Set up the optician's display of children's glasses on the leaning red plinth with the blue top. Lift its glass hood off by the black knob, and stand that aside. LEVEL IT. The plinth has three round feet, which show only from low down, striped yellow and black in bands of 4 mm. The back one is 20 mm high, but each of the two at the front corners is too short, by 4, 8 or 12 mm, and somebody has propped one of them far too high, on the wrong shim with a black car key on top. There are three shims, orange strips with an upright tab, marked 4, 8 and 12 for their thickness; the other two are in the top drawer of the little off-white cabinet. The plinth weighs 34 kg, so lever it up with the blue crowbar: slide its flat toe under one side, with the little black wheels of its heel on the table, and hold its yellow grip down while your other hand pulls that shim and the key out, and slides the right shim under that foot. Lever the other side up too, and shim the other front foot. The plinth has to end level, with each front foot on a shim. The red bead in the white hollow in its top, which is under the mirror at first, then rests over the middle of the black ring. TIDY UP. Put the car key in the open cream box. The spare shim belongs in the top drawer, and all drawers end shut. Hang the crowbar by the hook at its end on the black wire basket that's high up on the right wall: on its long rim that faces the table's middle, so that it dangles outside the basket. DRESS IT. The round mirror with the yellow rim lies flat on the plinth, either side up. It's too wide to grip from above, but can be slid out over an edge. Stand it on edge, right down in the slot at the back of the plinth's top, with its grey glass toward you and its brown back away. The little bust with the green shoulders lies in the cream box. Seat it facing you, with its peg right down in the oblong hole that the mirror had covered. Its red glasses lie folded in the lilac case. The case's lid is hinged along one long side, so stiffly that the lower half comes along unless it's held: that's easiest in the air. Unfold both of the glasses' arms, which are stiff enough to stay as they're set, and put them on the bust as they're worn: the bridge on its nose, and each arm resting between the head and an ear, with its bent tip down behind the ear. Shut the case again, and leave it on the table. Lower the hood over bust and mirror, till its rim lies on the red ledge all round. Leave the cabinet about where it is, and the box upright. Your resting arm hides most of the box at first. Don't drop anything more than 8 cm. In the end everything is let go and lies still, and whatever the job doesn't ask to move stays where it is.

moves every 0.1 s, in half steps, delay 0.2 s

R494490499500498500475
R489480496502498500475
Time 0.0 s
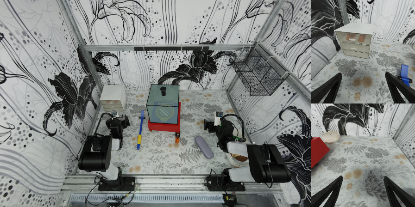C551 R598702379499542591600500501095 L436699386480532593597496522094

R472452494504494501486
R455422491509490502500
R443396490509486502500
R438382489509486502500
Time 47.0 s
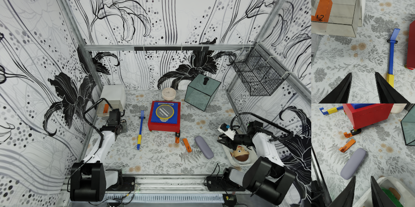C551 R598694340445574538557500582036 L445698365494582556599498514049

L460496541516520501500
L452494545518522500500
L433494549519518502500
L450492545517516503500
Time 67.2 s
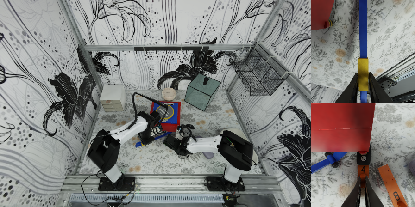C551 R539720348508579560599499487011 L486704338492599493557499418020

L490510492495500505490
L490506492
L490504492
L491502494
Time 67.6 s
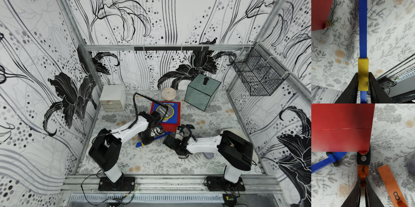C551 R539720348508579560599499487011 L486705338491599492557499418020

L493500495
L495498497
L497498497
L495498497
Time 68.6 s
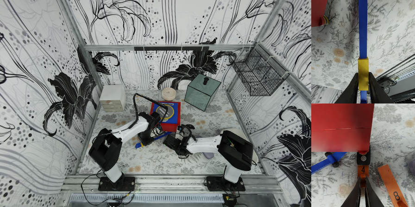C551 R539720348508579560599500487011 L485706337490599491558499418019

hold
hold
hold
hold
hold
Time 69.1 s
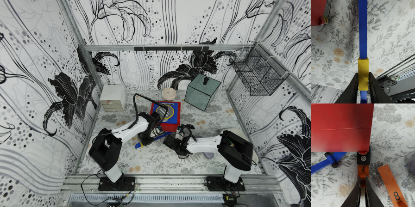C551 R539720348508579560599500487011 L485706337489599491557499418019

hold
hold
hold
hold
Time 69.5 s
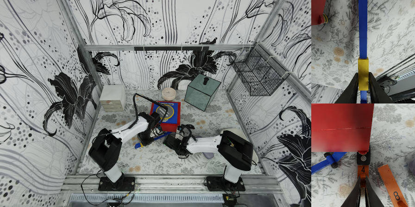C551 R539720348508579560599500487011 L484706337489599491557499418019

hold
L494538493512500481490
L484576485525500462490
L478582476516500470490
L488566482501502485490
L479574470484500503490
L466590454479500509490
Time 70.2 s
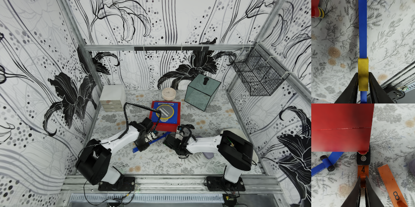C551 R539720348509580560599499487011 L481712333503600502558500418020

L460600445479500509490
L452608437478500511490
L454600438476500513490
L454592440473500518490
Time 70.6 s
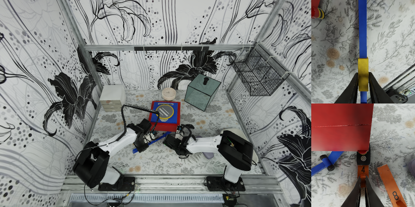C551 R539720348509580560599498488011 L481714333508600504558499418020

L454582440474502520490
L453576443472504522490
R494502483 L453576443472504522490
R492502465 L453576443472504522490
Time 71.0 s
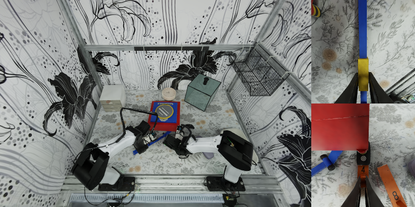C551 R539720348509580560599498488011 L481716333511599505559498419020

R491502449 L453576443472504522490
R493502440500500500490 L453576443472504522490
R497502437500490500490 L453576443472504522490
R499502437500480500490 L453576443472504522490
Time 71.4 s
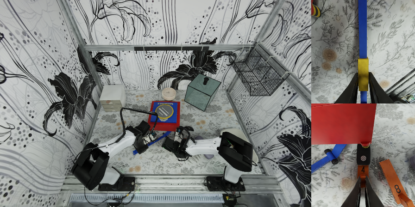C551 R537720344507580560599499489011 L481716333511599505559498419020

R495502440500472500490 L453576443472504522490
R486500446500466500490 L453576443472504522490
R485502466500474502490 L453576443472504522490
R488502482500484502490 L453576443472504522490
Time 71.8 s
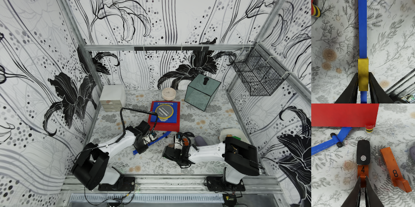C551 R536720334502580560600498499011 L481716333511599505559498419020

R493502495500492502535 L453576443472504522490
R495502497500494502535 L453576443472504522490
R495502497500496502526 L453576443472504522490
R497502497 L453576443472504522490
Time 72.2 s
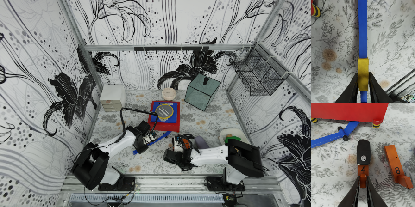C551 R535720331497580560600498507031 L481716333511599505559498419020

R499502496 L453576443472504522490
R499502496 L453576443472504522490
R499502496 L453576443472504522490
R500484492 L453576443472504522490
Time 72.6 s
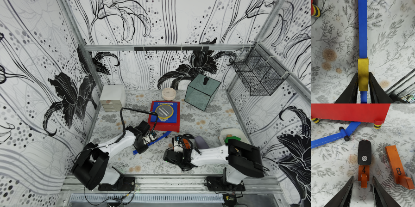C551 R535720331496580560600499508044 L481716333511599505559498419020

R502468489500502500500 L453576443472504522490
R522458489500500498500 L453576443472504522490
R540456494500498498500 L453576443472504522490
R564470501500494498500 L453576443472504522490
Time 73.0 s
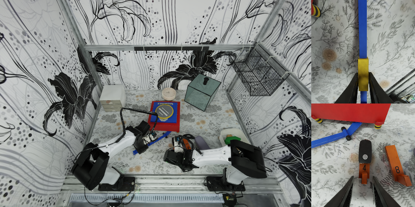C551 R534719330495579560600499509044 L481716333511599505559498419020

R589492505499488494500 L453576443472504522490
R602508509498484490500 L453576443472504522490
R595506512498480492500 L453576443472504522490
R568500510501478496500 L453576443472504522490
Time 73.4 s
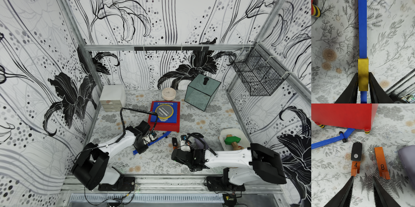C551 R545713329491579561599501512044 L481716333511599505559498419020

R551500510502478498500 L453576443472504522490
R524502505499482496500 L453576443472504522490
R507504503497488497500 L453576443472504522490
R493518506497492497500 L453576443472504522490
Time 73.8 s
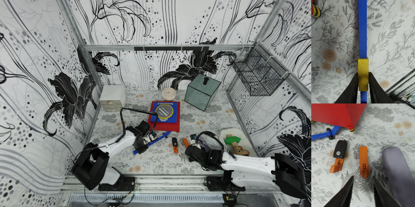C551 R558713331488579561598500520044 L481716333511599505559498419020

R494532509 L453576443472504522490
R496546511 L453576443472504522490
R495548513 L453576443472504522490
R489528515 L453576443472504522490
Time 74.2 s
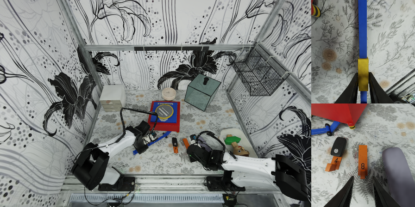C551 R559716331487580559597498524044 L481716333511599505559498419020

R486510513504502507500 L453576443472504522490
R486496511504502507500 L453576443472504522490
R491498508 L453576443472504522490
R497500507500502502460 L453576443472504522490
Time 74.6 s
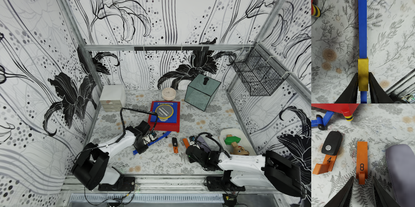C551 R559721331487580558597497525044 L481716333511599505559498419020

R497502507500502502460 L453576443472504522490
R499502504500502502476 L453576443472504522490
R500502502498502500490 L453576443472504522490
R502502500498502500490 L453576443472504522490
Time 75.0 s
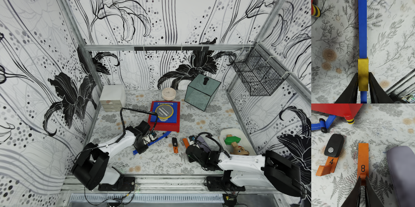C551 R558720332486579559597499525011 L481716333511599505559498419020

R502502500498500500490 L453576443472504522490
R490502510498498498490 L453576443472504522490
R478500521498494498490 L453576443472504522490
R464498532498488498490 L453576443472504522490
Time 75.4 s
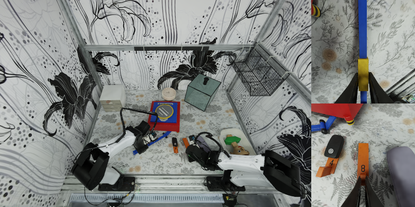C551 R557720333486579560597500524012 L481716333511599505559498419020

R454496534498484500490 L453576443472504522490
R453496539498484500490 L453576443472504522490
R453496541500484500490 L453574443472504522490
R460496543500488500490 L453574443472504522490
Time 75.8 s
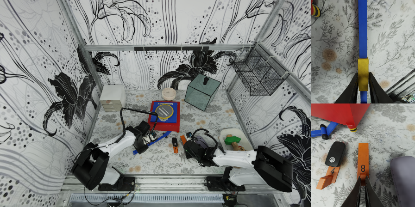C551 R554720338486579559597499525012 L481716333511599505559498419020

R466496544500490500490 L453574443472504522490
R472496543500492500490 L453574443472504522490
R474498540500492500490 L453574443472504522490
R481498527500494500490 L453576443472504522490
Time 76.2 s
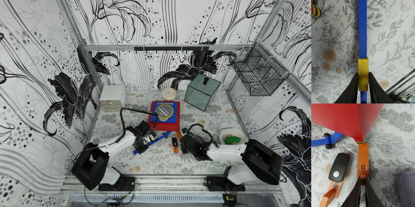C551 R549720345483579558596499529012 L481716333511599505559498419020

R484498514500494500490 L453576443472504522490
R490498502 L466554454471504527490
R492498500 L477532468469504529490
R492498500 L486514481468504533490
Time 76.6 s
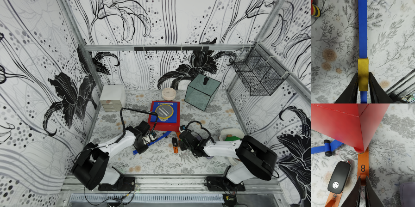C551 R547720350482579559595499530012 L481716333511599505559498419020

R492498500 L496506489470502533490
R492498500 L500508492473500528490
R494498499 L507510494478498523490
L509518496483498516490
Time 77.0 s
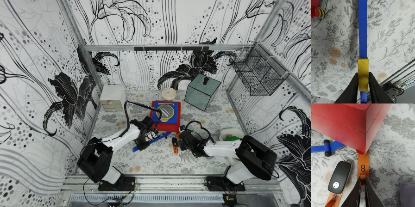C551 R546720350482579558595498531012 L481710334499600498557499418020

L512524497484496514490
L510532498488494509490
L513528501493496506490
L518516506493496508490
